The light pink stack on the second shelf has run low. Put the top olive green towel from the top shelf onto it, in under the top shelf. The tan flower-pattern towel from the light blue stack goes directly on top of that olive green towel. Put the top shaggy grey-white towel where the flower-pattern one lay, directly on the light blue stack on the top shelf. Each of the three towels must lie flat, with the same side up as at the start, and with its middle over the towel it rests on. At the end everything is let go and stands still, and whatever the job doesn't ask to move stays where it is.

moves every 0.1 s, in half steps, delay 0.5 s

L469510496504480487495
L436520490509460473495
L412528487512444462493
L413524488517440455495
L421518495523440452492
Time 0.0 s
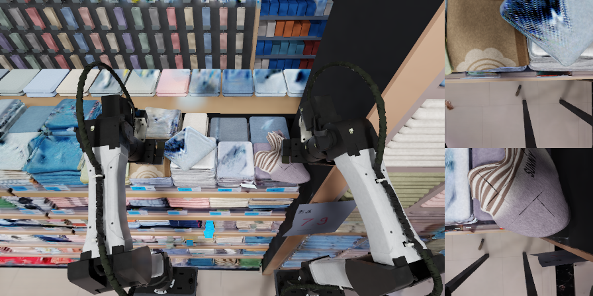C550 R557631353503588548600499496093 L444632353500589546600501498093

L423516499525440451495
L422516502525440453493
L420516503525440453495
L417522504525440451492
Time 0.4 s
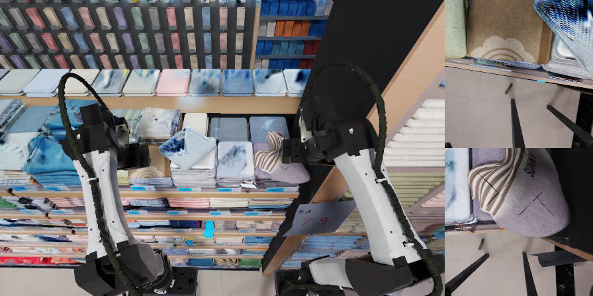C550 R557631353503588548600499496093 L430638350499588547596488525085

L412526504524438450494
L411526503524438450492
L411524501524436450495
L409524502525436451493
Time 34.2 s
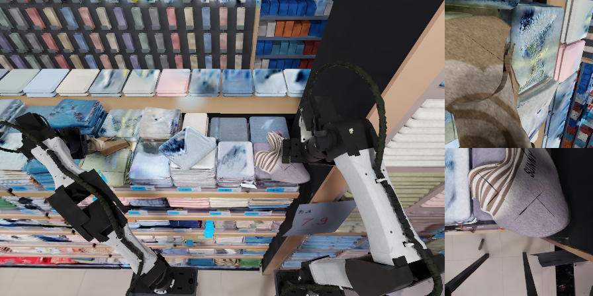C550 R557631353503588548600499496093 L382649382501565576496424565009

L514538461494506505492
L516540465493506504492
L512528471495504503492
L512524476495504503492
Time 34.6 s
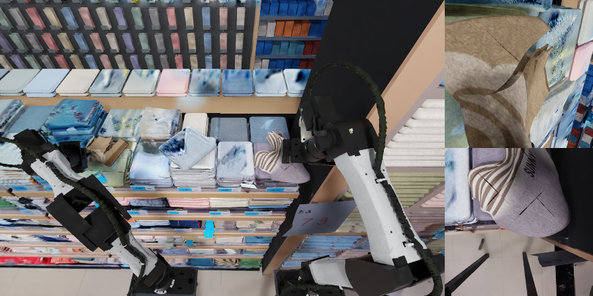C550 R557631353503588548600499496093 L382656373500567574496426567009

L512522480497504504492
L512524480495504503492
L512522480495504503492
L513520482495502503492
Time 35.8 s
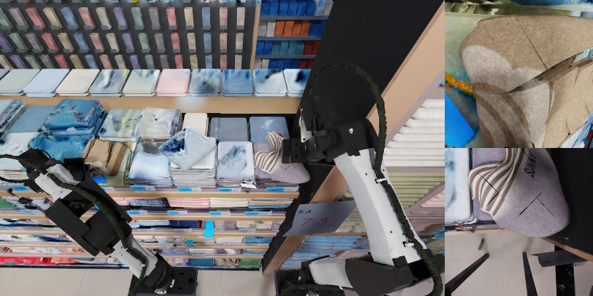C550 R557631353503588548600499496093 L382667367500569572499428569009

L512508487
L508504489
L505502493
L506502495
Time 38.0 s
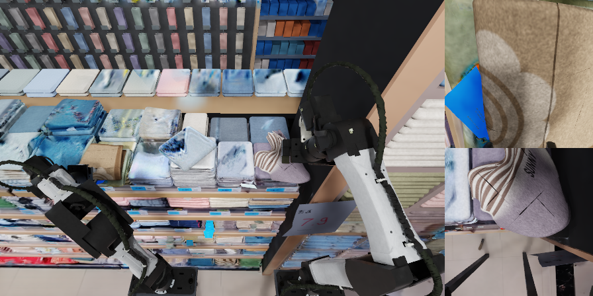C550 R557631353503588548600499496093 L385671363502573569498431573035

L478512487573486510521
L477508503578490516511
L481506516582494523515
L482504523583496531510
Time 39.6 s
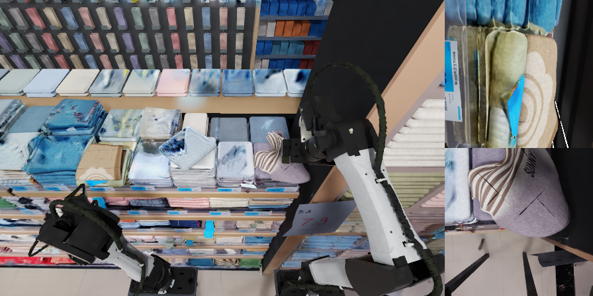C550 R557631353503588548600499496093 L381677348479513597495401512093

hold
hold
hold
hold
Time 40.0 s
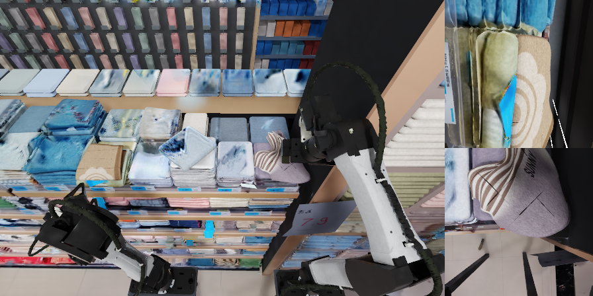C550 R557631353503588548600499496093 L381677348480511597495401510093

L501508529508498503500
L504518556516496505500
L503514575516496505500
L495490579513494507500
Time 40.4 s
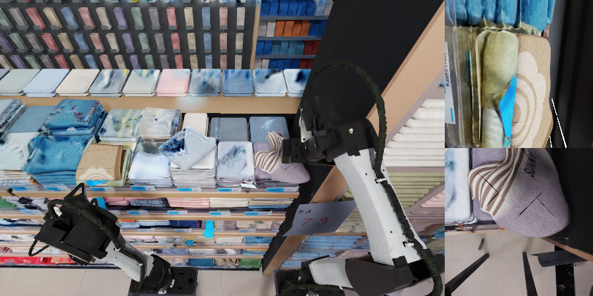C550 R557631353503588548600499496093 L381677349480511597495401510093

L484462551512492514500
L477462543508490512500
L483482538505490504500
L487492540500492500500
L493496539499494498500
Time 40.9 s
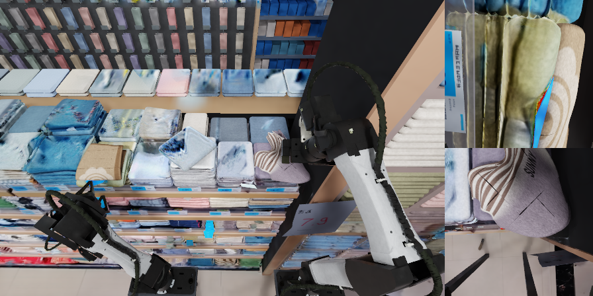C550 R557631353503588548600499496093 L384683358483508598492401507093

L493502530498494496500
L492504524497494495500
L494506519497494495500
L495508521497494495500
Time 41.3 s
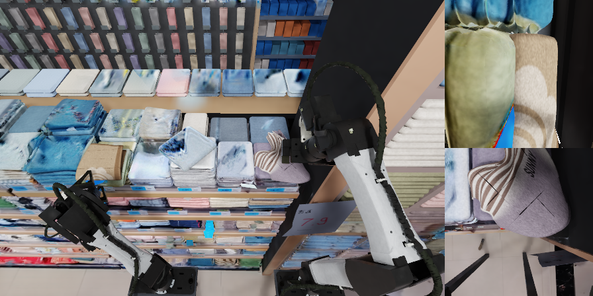C550 R557631353503588548600499496093 L381677365481502598499400502093

L496508522495496496500
L496508522495496496500
L496510518495496496500
L497512511496496497500
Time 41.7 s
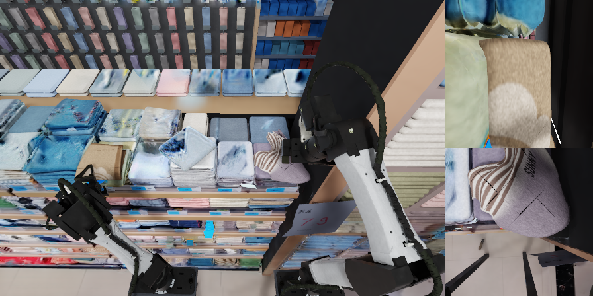C550 R557631353503588548600499496093 L380676369480501598500400501093

L497510508
L498510505
L498508505
L500508504
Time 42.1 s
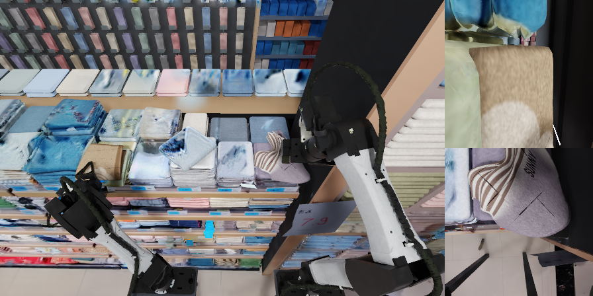C550 R557631353503588548600499496093 L380676372480502598499400502093

L500508504
L500508504
L499506503
L499504503
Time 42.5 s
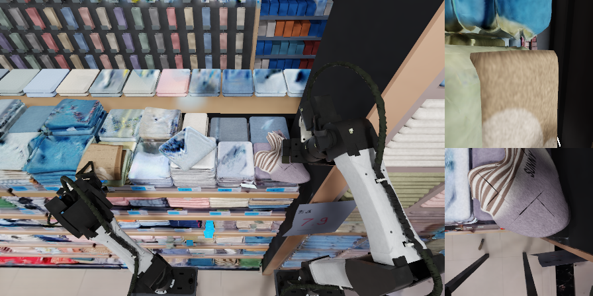C550 R557631353503588548600499496093 L380676372480502598499400502093

hold
hold
hold
hold
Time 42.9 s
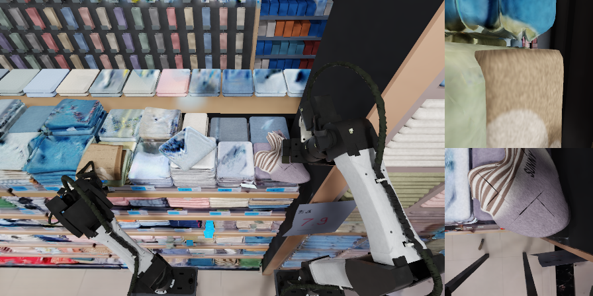C550 R557631353503588548600499496093 L380677373479503598498400503093

hold
hold
hold
L502504499
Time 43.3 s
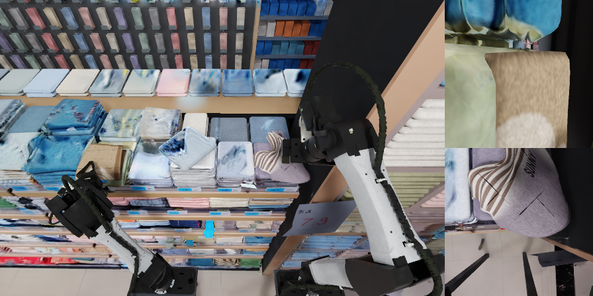C550 R557631353503588548600499496093 L379677373478504598498400503093

L502508499
L502510499502500499494
L502514499499500498494
L502516499499500498488
L502516499499500498488
L502516499499500498488
L502514499502500499488
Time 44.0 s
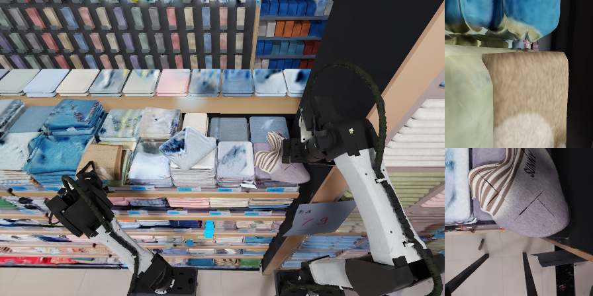C550 R557631353503588548600499496093 L379678373478503598499400503091

L502514499502500499488
L502518499499500498488
L502518499497500495488
L502514499497500495488
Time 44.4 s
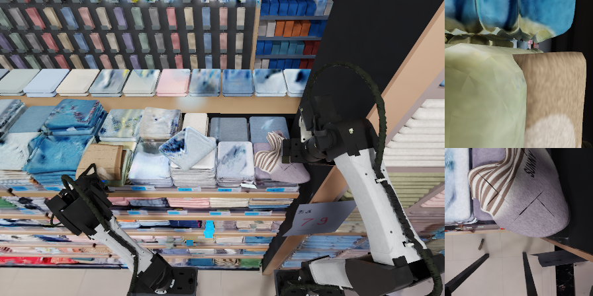C550 R557631353503588548600499496093 L379680373478504598498400504074

L504518498496500493489
L504522498495500491493
L504522498495500491500
L504522498495500491500
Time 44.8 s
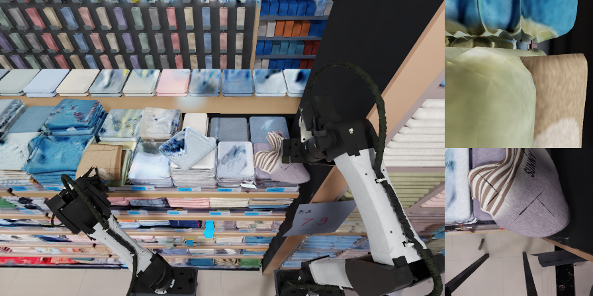C550 R557631353503588548600499496093 L379679373478501598501400502057

L504522498495500491500
L504520498495500491500
L504520498495500491494
L504520498495500491494
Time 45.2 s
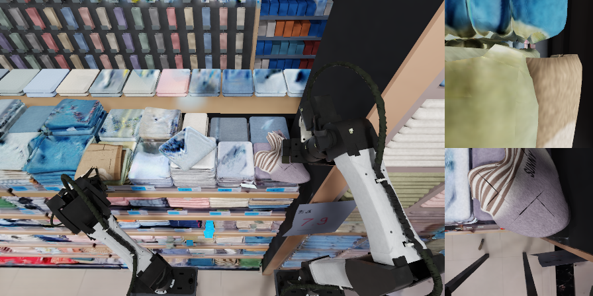C550 R557631353503588548600499496093 L379679373478501598502400501049

L504518498496500493488
L504518498495500494494
L504516498495500496488
L504516498495500496494
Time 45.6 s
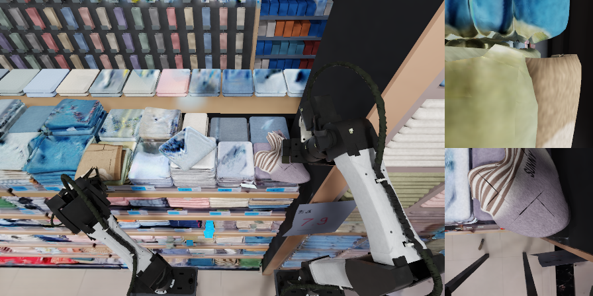C550 R557631353503588548600499496093 L379679373478501598501400501048

L504514498495500496494
L504512498496500497494
L504510498496502497504
L504510498
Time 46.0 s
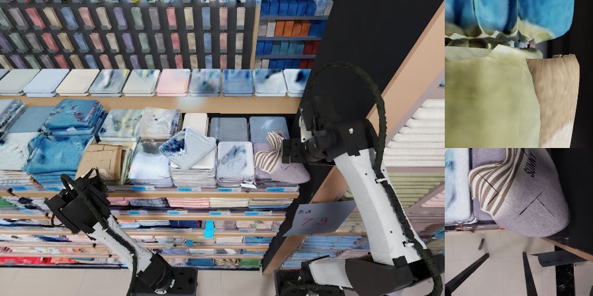C550 R557631353503588548600499496093 L379680373478501598500400501046

L504510498
L502510499
L502510499
L502508499
L502508499
L502506499
L502504499
hold
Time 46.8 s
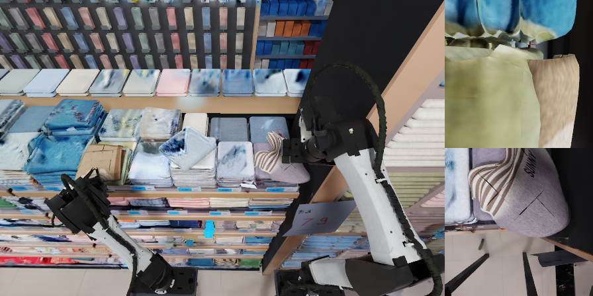C550 R557631353503588548600499496093 L379680373478501597500400501046

L504478494
L506454490
L507438474
L506424463
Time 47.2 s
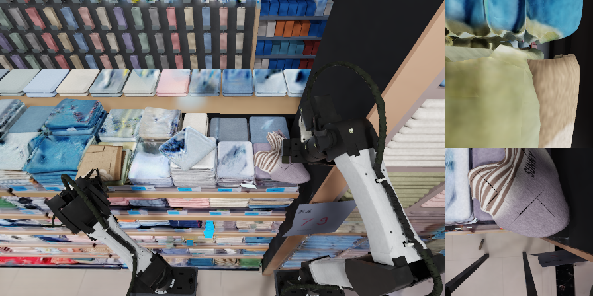C550 R557631353503588548600499496093 L379681373478502597500400502046

L499430440507500505500
L492430423512500510500
L486430424515498517500
L485426422515498521500
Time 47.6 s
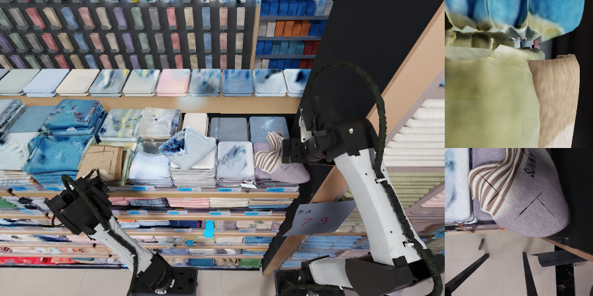C550 R557631353503588548600499496093 L381680372478507597496400506046

L485422427516500523500
L486414429516500528500
L486406455518502536500
L488398468519504542500
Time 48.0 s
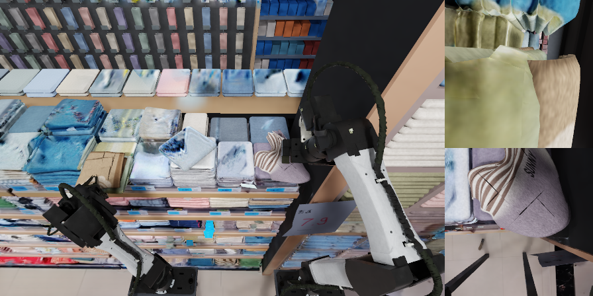C550 R557631353503588548600499496093 L383680360480512597487401510046

L486392473519506546500
L485390470520506548500
L481392472518504549500
L483394480517504550500
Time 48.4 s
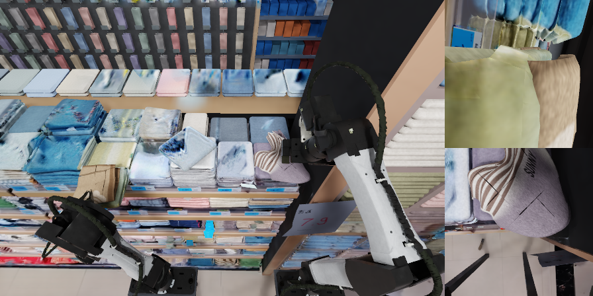C550 R557631353503588548600499496093 L382684347477516596477403511046

L486394485515504551500
L483390484514504554500
L480392483515502555500
L479394481515502555500
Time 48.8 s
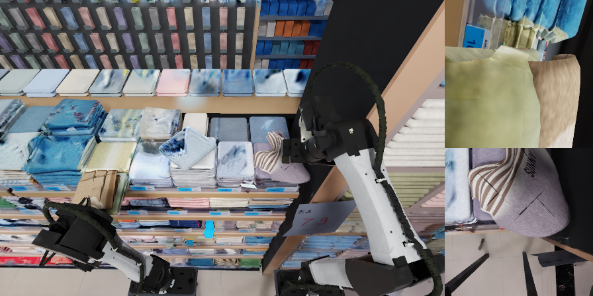C550 R557631353503588548600499496093 L382683342478515597475404509045

L479396486515502555500
L480396492513504556500
L479396498513504556500
L479396499513502556500
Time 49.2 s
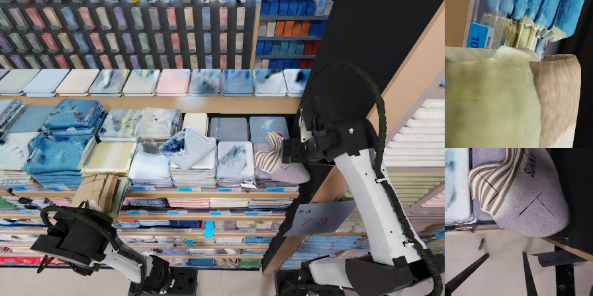C550 R557631353503588548600499496093 L383682340479514597474404508045

L478396500513502556500
L478396500513502556500
L478402500512502554500
L479416502509500549500
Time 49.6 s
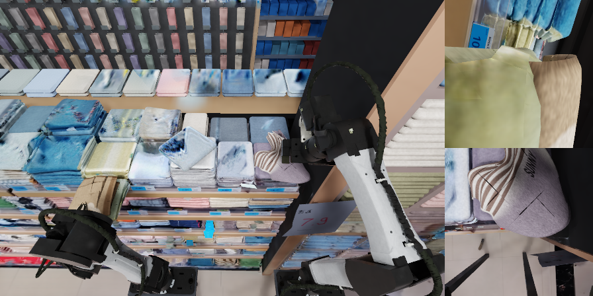C550 R557631353503588548600499496093 L383682338480513597473404508045

L485436501508500541500
L489456501505498531500
L494468501504498525500
L493474499504498521500
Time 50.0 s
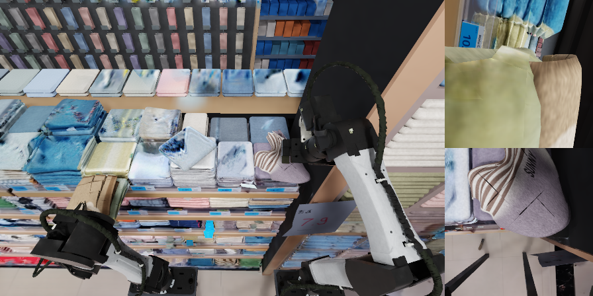C550 R557631353503588548600499496093 L383677338480510597480402506045

L494476501503498519500
L496482500503498514500
L496488500501498511500
L496494500501498506500
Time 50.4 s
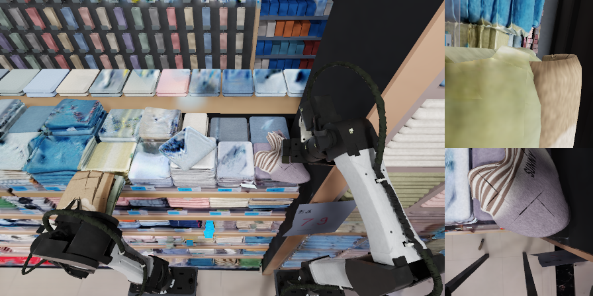C550 R557631353503588548600499496093 L381672338480506598489401504045

hold
hold
hold
L497504499
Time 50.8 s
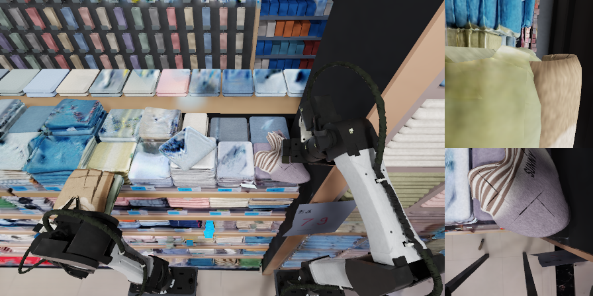C550 R557631353503588548600499496093 L381670338479503598496400502045

L500504500
hold
hold
hold
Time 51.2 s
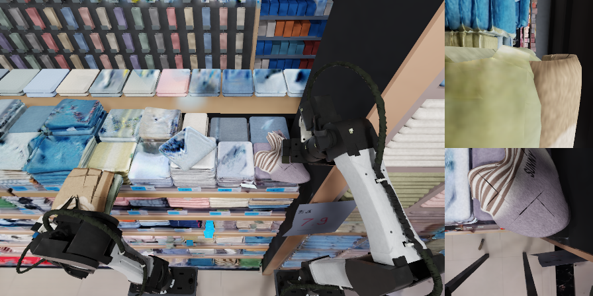C550 R557631353503588548600499496093 L381669338479502598498400502045

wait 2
L475516490
L450528481498496496500
L427540472498494496500
L424544469498496496500
L430546473497498499500
L434544473
L443556476497500499500
L448568477
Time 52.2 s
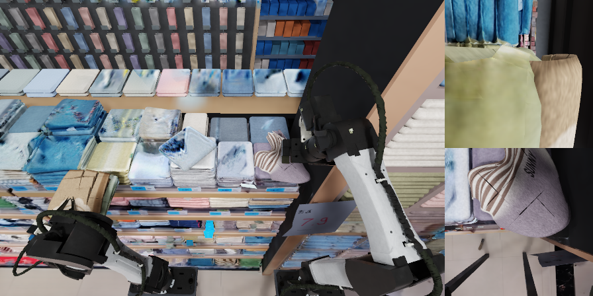C550 R557631353503588548600499496093 L373672336475503597496400502045

L461568482498502496500
L478576489
L490580494
L496586497498506505500
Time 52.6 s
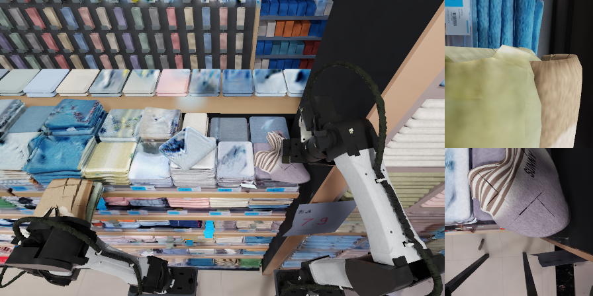C550 R557631353503588548600499496093 L360678331471504596496400503045

L504590498498506505500
L508586498499506507500
L508586498500506509500
L511562499500506509500
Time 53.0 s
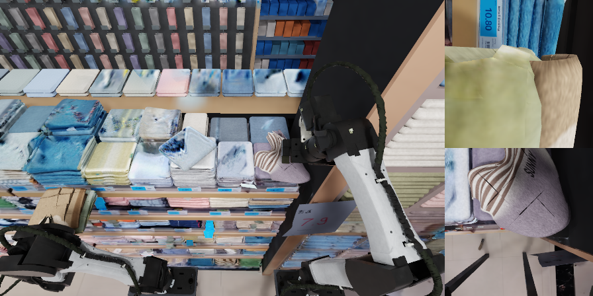C550 R557631353503588548600499496093 L353689328470505595492400503045

L513562498500504509500
L513560498500504509500
L511566499500504509500
L515566499501504506500
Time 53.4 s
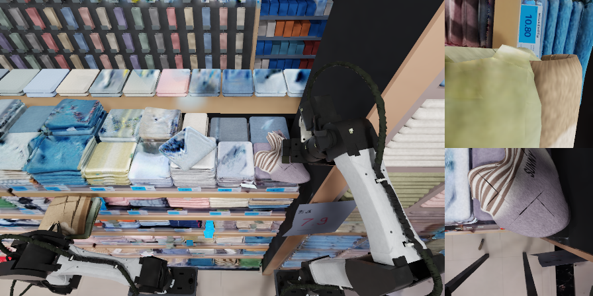C550 R557631353503588548600499496093 L352704328470506595491401504045

L515546499500504509500
L513532507500504509500
L514524513500504509500
L514524518501504506500
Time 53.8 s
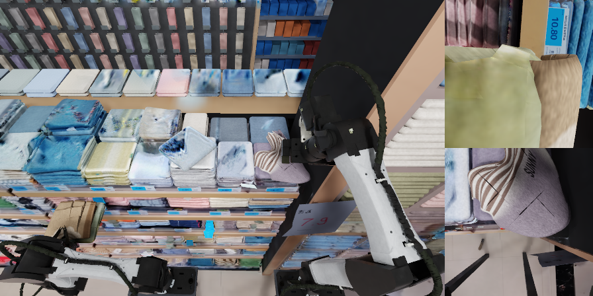C550 R557631353503588548600499496093 L352715328470506595491400504045

L516524519
L516524523499504503500
L516524523
L515524521
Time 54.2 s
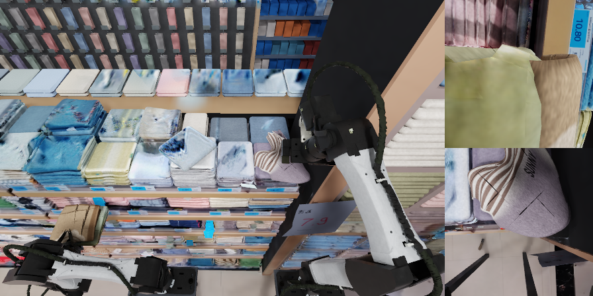C550 R557631353503588548600499496093 L352720328470507595491400505045

L516522519
L516518514
L514514511
L515512508
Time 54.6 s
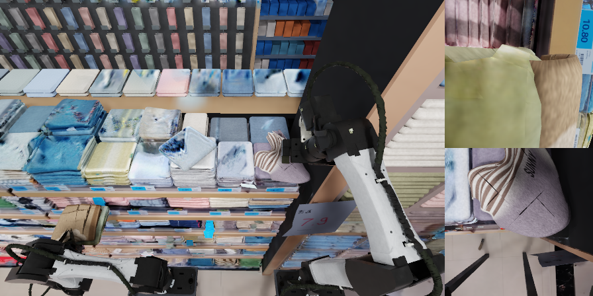C550 R557631353503588548600499496093 L352722330470508595491401505045

L515512508
L517512507
L517512507
L515510508
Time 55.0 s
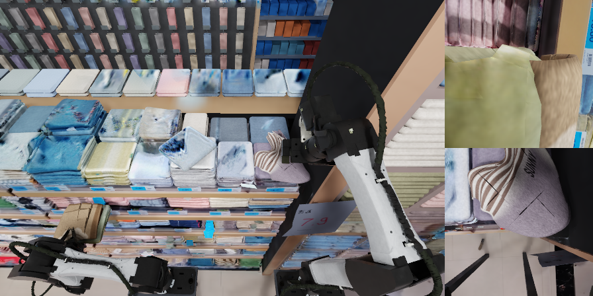C550 R557631353503588548600499496093 L352724332470508595490401505045

L512502505
L506496504501502506500
L503492501501500506500
L503492501
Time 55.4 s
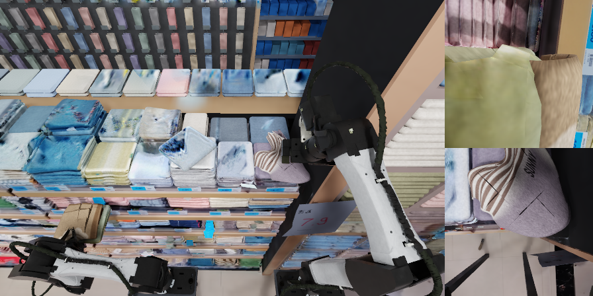C550 R557631353503588548600499496093 L352725332471508595490401506045

L503492501
L500490500501500506500
L500490500502500508500
L498490501502500508500
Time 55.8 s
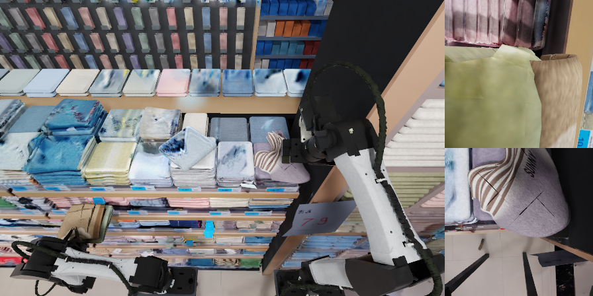C550 R557631353503588548600499496093 L354726332471509595490401506045

L498490501502500508500
L498490501502500508500
L498490501502500508500
L496488527500500509500
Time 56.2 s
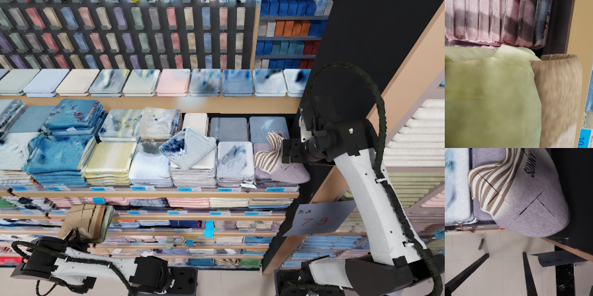C550 R557631353503588548600499496093 L354726332471509595489401506045

L494486550498500510500
L492480567498500510500
L488472569499498512500
L478464558501494511500
L470456551501490511500
L467454533503490510500
L465454532503490510500
L464456530503492510500
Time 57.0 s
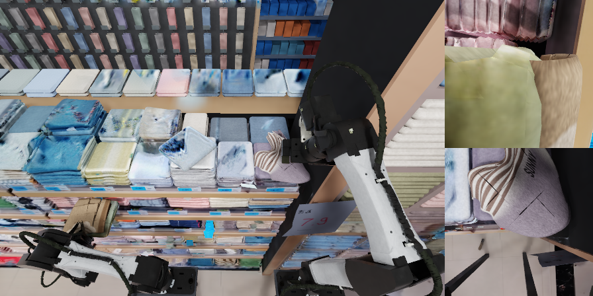C550 R557631353503588548600499496093 L357727342476511596490401508045

L465460533505492509500
L471460526505494509500
L472464521504492507500
L472466516504492507500
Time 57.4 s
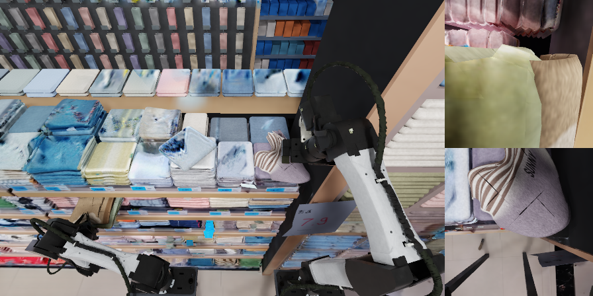C550 R557631353503588548600499496093 L358727349475512596490401510045

L471466517504492507500
L472466521504494507500
L472466521504494507500
L472468521504494507500
